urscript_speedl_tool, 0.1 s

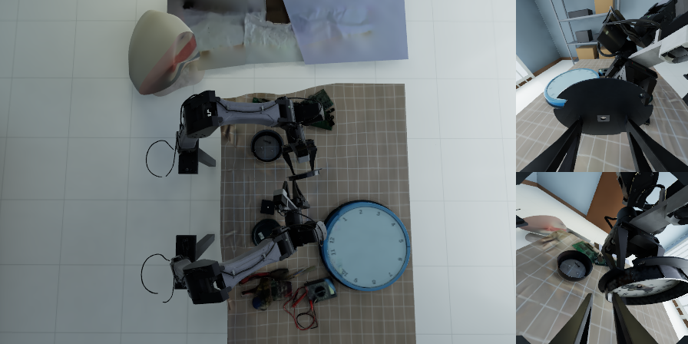R 108 845 30, -6 25 97, 85 -49 18, 29. L 148 822 80, 24 27 -93, -97 9 -23, 62. Camera 1027, 0 100 8, 100 0 0

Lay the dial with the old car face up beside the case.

speedl(in_tool([-0.002, -0.001, 0.017, 0.00, 0.00, 0.00]), a=5) # right
rq_move(178) # right
speedl(in_tool([0.000, 0.000, 0.000, 0.00, 0.00, 0.00]), a=5) # left
rq_move(131) # left
